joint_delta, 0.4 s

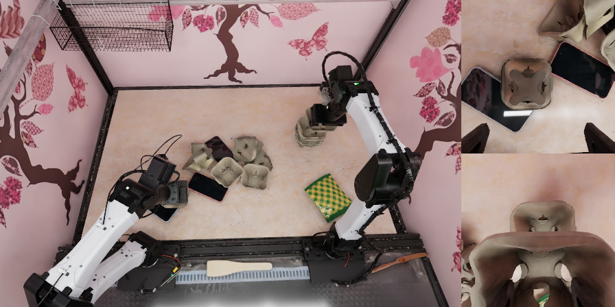R joints 1 103 97 -67 -2 2, 398 -294 186, 29 4 -96, -1 -100 -4, 54. L joints -29 49 43 -61 -7 -29, 178 228 134, 40 -8 -91, -1 -100 8, 92. Camera -126 47 917, 49 -2 -87, -4 -100 0

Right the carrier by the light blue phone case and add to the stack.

R506499477489524493512 L491515502479475507501
